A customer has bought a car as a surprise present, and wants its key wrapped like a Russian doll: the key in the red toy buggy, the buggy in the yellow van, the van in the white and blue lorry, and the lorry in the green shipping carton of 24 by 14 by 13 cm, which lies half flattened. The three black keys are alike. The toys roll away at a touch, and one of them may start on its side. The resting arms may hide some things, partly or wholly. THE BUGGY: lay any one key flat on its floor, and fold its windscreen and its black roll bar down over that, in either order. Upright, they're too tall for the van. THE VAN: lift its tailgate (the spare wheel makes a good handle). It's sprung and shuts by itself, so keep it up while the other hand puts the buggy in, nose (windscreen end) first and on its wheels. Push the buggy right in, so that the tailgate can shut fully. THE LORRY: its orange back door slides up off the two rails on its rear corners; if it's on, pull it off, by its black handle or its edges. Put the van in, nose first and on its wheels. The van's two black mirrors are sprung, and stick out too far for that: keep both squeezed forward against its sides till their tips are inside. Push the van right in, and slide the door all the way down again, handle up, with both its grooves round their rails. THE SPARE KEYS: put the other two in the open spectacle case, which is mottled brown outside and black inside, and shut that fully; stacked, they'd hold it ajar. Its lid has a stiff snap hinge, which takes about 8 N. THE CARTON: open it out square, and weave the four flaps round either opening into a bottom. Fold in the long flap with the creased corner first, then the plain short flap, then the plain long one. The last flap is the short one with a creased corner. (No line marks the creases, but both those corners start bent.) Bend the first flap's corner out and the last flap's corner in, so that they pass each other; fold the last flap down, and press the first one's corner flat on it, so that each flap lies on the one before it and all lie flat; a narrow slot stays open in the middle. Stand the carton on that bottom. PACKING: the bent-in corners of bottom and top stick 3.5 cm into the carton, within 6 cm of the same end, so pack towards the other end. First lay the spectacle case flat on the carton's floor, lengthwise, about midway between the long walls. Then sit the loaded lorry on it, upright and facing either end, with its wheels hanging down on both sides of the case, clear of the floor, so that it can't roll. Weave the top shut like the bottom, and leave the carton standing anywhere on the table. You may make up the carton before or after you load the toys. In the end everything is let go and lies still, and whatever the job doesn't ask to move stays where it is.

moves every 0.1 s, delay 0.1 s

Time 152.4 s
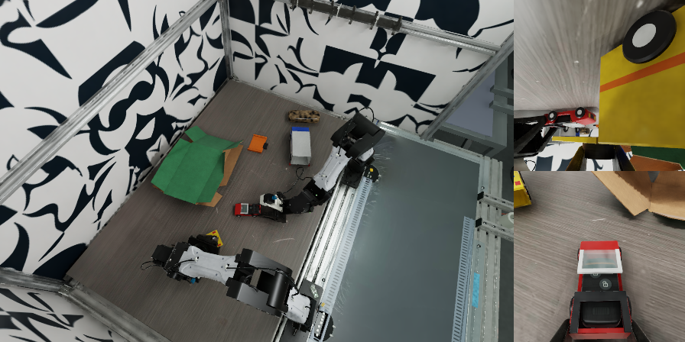C561 R506733337411545504502496600042 L469722307526573563406503535023

R485477466495467505490 L511485506515497470490
R486476466495467505490 L510484506515497470490
R485476466496467505490 L511486506512498477490
R485476465496468505490 L512487505508499485490
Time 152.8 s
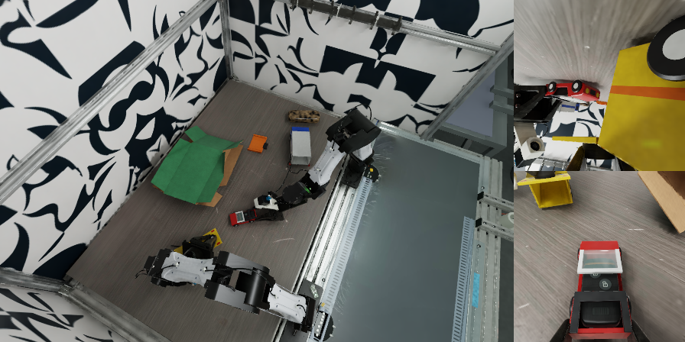C561 R502733332414547479476498597042 L468720307539557572408521533023

R481477464496474506490 L513488504505500490490
R480479466495481506490 L511490504503500492490
R481482470496487505490 L509492503502499493490
R483483476496491505490 L509492503502499492490
